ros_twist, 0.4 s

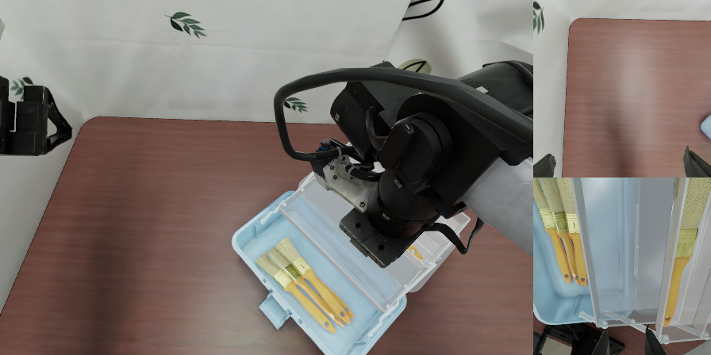R 217 -133 172, 5 -8 -100, 69 -72 9, 24. L 277 281 297, 46 1 -89, 3 -100 0, 92. Camera 74 3 573, 49 2 -87, 4 -100 0

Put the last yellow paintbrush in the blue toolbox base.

right_twist: {linear: {x: 0.073, y: -0.077, z: 0.008}, angular: {x: 0.21, y: 0.22, z: -0.06}}
right_gripper: {position: 0.023}
left_twist: {linear: {x: 0.000, y: 0.000, z: 0.000}, angular: {x: 0.00, y: 0.00, z: 0.00}}
left_gripper: {position: 0.092}
